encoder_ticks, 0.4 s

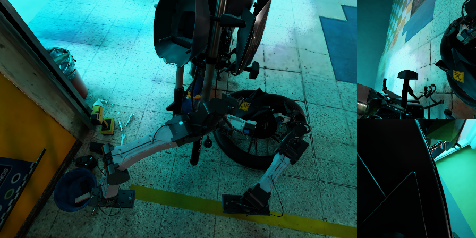R joints -40 181 122 86 -62 -41, 552 -585 300, 89 41 21, -1 -45 89, 52. L joints -66 114 124 -30 -11 63, 269 -204 676, 56 -76 -33, -50 1 -87, 92. Camera -105 -13 1268, 49 3 -87, 5 -100 -1
1588,4105,3442,3025,1338,1580,52,1302,3340,3460,1701,1919,2760,92

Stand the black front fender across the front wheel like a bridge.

1585,4176,3527,3051,1352,1629,12,1302,3340,3460,1701,1919,2760,92
